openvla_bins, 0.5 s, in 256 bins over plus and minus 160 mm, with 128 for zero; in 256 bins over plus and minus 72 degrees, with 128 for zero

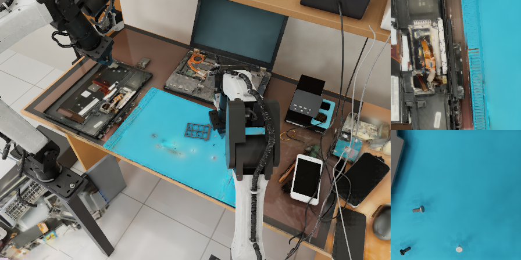R 93 15 954, 0 60 80, 98 -17 13, 22. L -251 -197 869, 18 33 93, 84 43 -32, 17. Camera 809, 0 -61 -79

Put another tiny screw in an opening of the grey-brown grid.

127 135 137 127 128 128 61 128 128 128 128 128 128 48
